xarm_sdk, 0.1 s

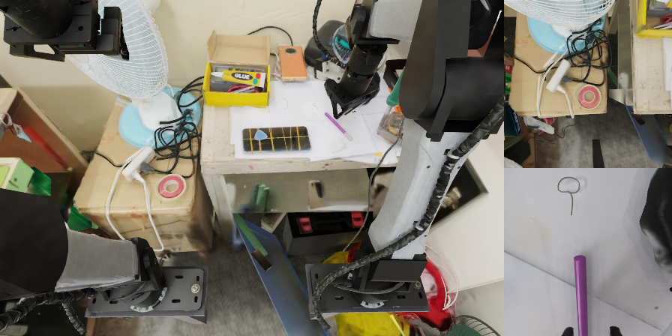R 388 -213 45, 6 2 -100, 49 -87 1, 23. L 279 241 293, 45 1 -89, 0 -100 -1, 93. Camera -86 8 550, 53 0 -85, -1 -100 -1
right.set_servo_cartesian([387.7, -213.5, 44.9, 179.3, -3.3, 29.1])
right.set_gripper_position(211)
left.set_servo_cartesian([278.8, 240.7, 293.4, -179.6, -26.9, -0.2])
left.set_gripper_position(850)

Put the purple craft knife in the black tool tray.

right.set_servo_cartesian([384.8, -211.2, 45.0, 180.2, -2.5, 29.2])
right.set_gripper_position(220)
left.set_servo_cartesian([278.8, 240.7, 293.5, -179.6, -26.9, -0.2])
